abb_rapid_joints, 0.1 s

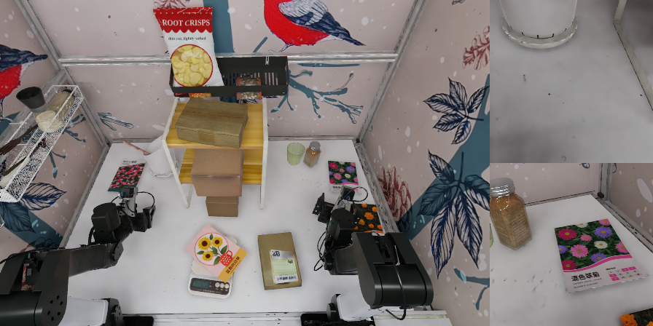R joints -1 87 11 63 16 7, 350 -360 121, 93 -30 -22, -32 -95 -5, 92. L joints 5 80 18 34 14 3, 351 292 87, 87 -17 -47, -16 -98 6, 65. Camera -128 -56 876, 65 0 -76, -1 -100 -1
T_ROB_R: MoveAbsJ [-0.8,86.9,10.6,63.1,16.4,7.2], vmax, fine, tool0;
T_ROB_R: g_MoveTo 91.8;
T_ROB_L: MoveAbsJ [4.6,79.8,17.5,33.9,14.0,3.4], vmax, fine, tool0;
T_ROB_L: g_MoveTo 64.6;

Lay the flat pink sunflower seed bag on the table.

T_ROB_L: MoveAbsJ [8.0,76.8,22.9,11.2,31.2,10.6], vmax, fine, tool0;
T_ROB_L: g_MoveTo 52.3;
